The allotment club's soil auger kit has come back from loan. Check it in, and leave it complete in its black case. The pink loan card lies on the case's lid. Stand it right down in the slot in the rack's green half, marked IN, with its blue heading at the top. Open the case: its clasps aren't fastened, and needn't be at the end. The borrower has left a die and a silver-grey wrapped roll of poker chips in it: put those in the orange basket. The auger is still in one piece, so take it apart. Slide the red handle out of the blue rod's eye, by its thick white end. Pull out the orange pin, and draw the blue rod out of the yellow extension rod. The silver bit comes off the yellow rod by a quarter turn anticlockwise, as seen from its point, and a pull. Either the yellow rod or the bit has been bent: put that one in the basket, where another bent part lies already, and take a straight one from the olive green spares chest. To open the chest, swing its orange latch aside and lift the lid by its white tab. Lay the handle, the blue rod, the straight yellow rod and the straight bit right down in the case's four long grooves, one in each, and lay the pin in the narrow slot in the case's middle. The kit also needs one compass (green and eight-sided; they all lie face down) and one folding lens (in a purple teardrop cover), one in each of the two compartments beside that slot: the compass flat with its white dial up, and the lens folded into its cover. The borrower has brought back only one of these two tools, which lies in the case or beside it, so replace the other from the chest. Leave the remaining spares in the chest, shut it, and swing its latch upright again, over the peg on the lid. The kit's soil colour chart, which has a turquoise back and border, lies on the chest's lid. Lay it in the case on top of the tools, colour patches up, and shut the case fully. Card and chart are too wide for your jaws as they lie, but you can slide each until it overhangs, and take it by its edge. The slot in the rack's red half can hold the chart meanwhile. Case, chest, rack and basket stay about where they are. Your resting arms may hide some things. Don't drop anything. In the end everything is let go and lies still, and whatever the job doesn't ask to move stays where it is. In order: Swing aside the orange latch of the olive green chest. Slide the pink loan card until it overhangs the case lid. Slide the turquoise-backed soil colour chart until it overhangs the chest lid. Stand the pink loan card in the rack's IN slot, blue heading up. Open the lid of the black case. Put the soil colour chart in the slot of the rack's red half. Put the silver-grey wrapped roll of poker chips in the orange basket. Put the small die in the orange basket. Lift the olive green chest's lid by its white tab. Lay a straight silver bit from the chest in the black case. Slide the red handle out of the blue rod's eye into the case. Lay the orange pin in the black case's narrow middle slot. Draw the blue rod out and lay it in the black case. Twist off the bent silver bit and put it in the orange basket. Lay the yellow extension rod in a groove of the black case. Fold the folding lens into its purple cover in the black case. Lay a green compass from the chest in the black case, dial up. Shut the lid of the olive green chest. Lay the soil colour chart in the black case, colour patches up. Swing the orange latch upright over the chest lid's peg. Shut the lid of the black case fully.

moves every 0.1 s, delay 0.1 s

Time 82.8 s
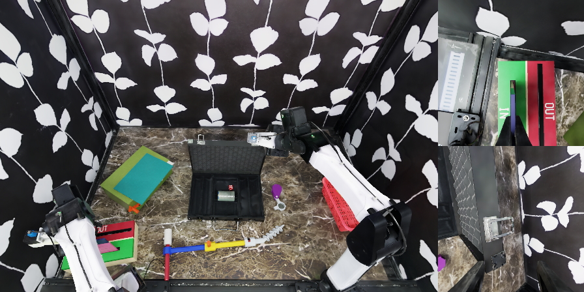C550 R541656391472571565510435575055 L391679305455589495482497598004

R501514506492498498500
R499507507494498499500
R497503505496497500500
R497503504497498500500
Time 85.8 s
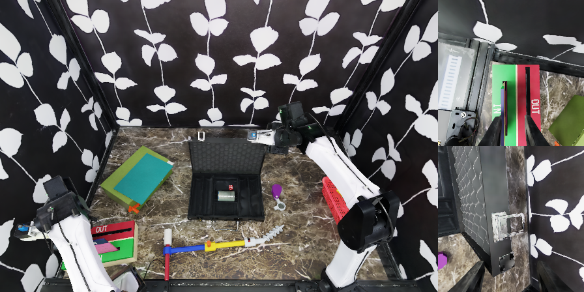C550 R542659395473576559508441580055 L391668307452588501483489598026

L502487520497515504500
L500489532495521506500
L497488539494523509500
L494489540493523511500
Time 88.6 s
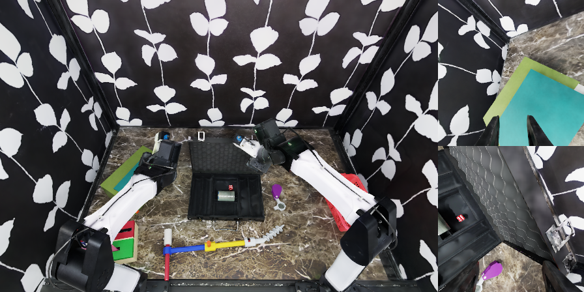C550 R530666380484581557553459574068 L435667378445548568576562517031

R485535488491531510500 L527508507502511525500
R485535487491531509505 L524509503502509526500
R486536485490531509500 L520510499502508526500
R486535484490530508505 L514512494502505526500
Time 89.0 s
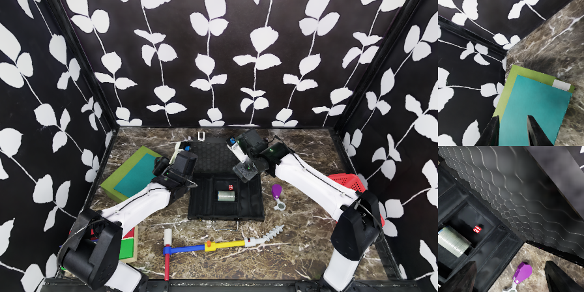C550 R523675376490584553575471560073 L445673378446537576560580503031

R486531485491529508500 L509513490502503526500
R484528486492529508505 L504516485502501526500
R484527486492529508500 L500519481501499526500
R486526486492528507505 L495519479501497523500
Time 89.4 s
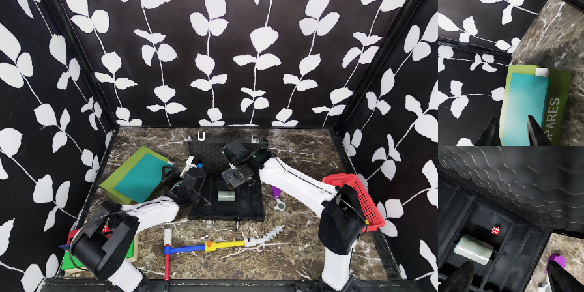C550 R516685371494589546590484542079 L449682374444525579536593496031

R489525487493526506500 L491515479502496519500
R492521488494522504500 L490510482504495515500
R493519489494520504500 L491505485504495510500
R494517490495518503500 L493502488505495507500
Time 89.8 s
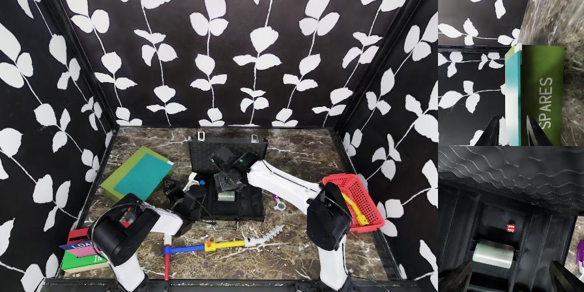C550 R511692368497591541598494521083 L447692368439515578514599491031

R495517490495516503500 L493499490505496504500
R496516490495513502500 L493500491504497504500
R498512492495509501500 L494499492503497502500
R498511493496508500505 L497497495503498501500
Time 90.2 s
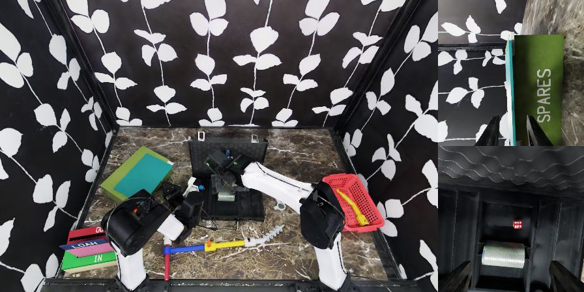C550 R508696366498592538600500506083 L446694365437510577506600493031

R498510492496507500505 L498496496503498499500
R498512491496507500500 L498498497
R498514490495507499500 L497499497
R500512492496506499500 L497499497
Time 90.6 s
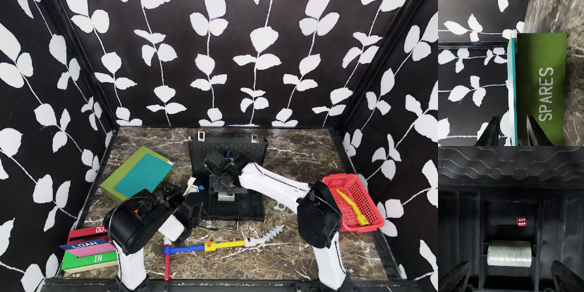C550 R506697365498593536600503499087 L446693365436509576507600494031

R501510494497503497500 L498499497
R503507496498500496500 L498499497
R504506496498499496500 L498500498
R504506496498499496500
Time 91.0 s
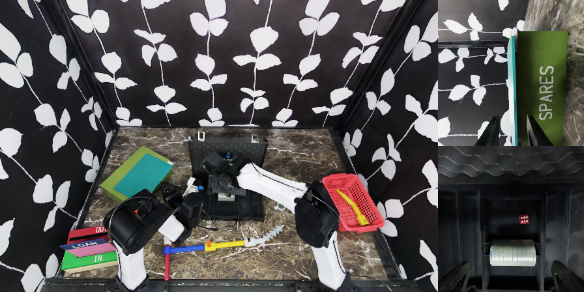C550 R506698364498593536600504497087 L446693364435509576506600494031

R504506496498499496500
R504507496498499496500
R504506496498500496500
R503504497
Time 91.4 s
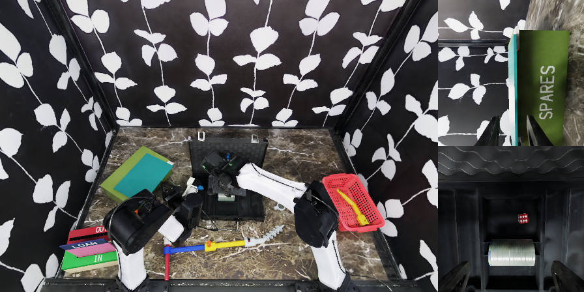C550 R506699364499594535600502497087 L445693364435508576507600496031

R502501499
hold
R501499501
hold
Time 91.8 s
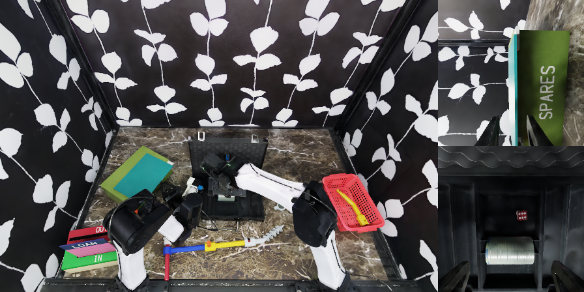C550 R506699363501594533600500497087 L445693364435508576508600496031

hold
L496501509500502500500
L492501517501503500500
R498507502502500501500 L489503522500503501500
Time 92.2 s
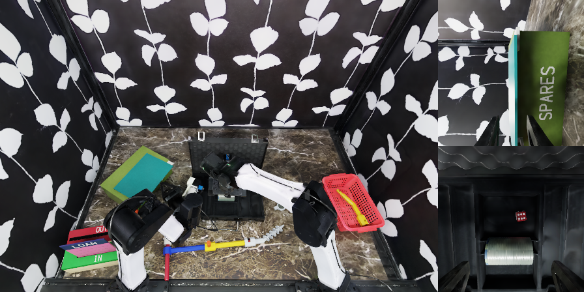C550 R507699363501594534600500497087 L445693365436508576508600496031

R496514503502500502500 L486501523
R495522503 L488498523501503500500
R496526502 L491496523501503500500
R497523501 L495496520501503500500
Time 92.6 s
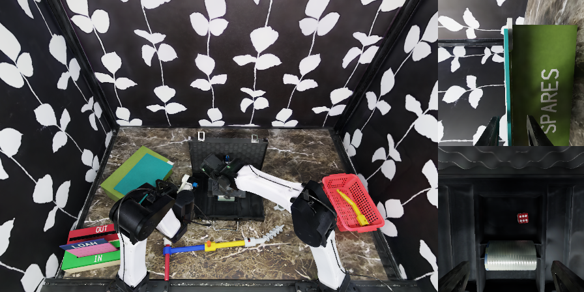C550 R506702364500594535600501497087 L439695370435508575507600495031

R498520501 L499496514
R498516500 L501497509
R498513500 L502497507501502500500
R499514499 L501496506500501500488
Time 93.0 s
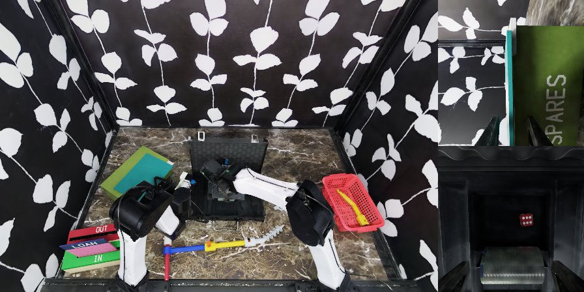C550 R506707364500594535600501497087 L438695372435508576507600495031

R500515499 L501495506500501500488
R501513499 L501495506500501500493
R502510498499500499500 L501493506500501500490
R502507498 L501492505499501501490
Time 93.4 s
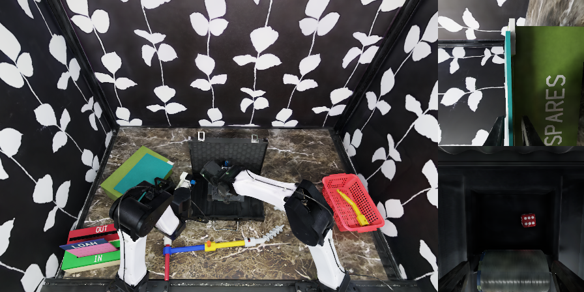C550 R506709364500594535600501498087 L438695372435508576507600495018

R502506498 L501490506500501500484
R502506498 L501488506500501500489
R502505498 L501491505
R502506498 L501495505500501500500
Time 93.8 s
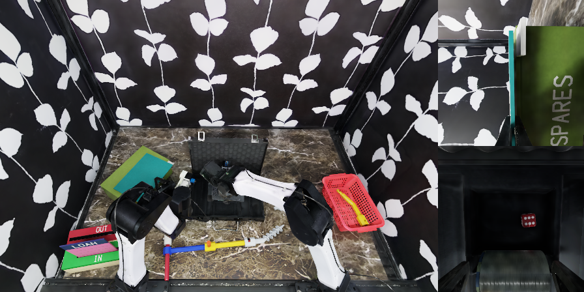C550 R506710364500594535600501498087 L438693372435508575507600496004

R502506498 L501496505
R502505498 L501496505
R501504499499500500460 L502496505
R500502500500500500460 L501496505
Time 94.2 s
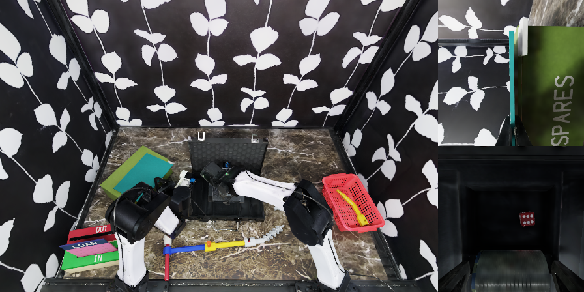C550 R506711363501594535600500498079 L438693372435508575507600496004

R499501500500500500460 L501497505
R500501500500500500460 L501497504
R500501500500500500460 L501498503
R500501500500500500460 L501499502
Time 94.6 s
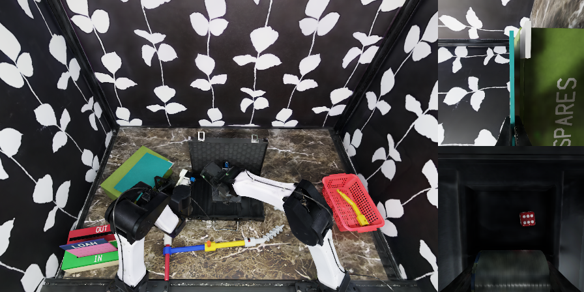C550 R506711363501594535600500498065 L437692373435508575507600496004

L502499501
L502499501
hold
hold
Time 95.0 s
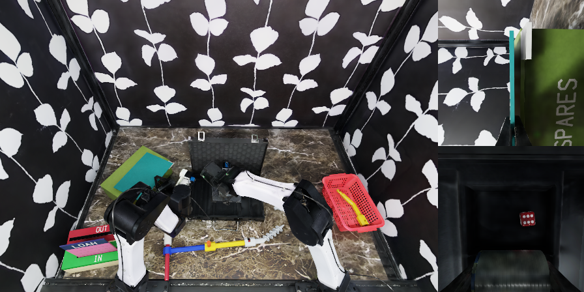C550 R506711363501594535600500498065 L438692373435508576507600496004

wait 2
L501489499
L502478497
L497467491502498494497
L490462485504495489497
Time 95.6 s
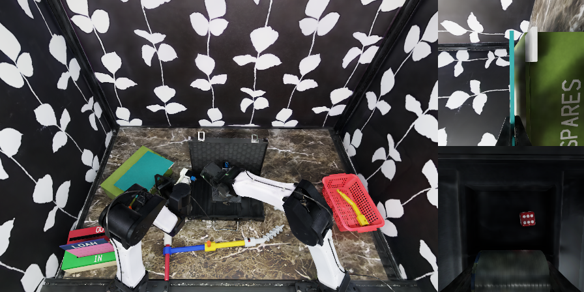C550 R506711363501594535600500498065 L438688373437509577506600494004

L483466479506492482497
L478474476505490479497
L477485474504488478497
L474490473503486478497
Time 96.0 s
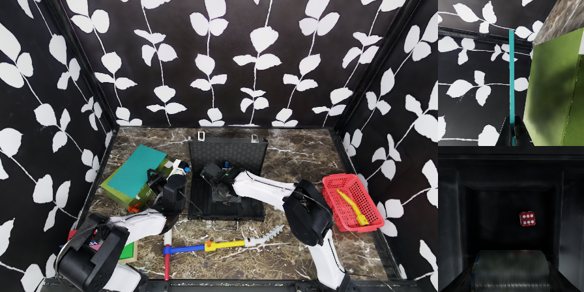C550 R506711363501594535600500498065 L435673369436514576524597503004

L473494472503485478497
L473494471503484478497
R500495500 L474494471504483478497
R500489500 L475493472505482478497
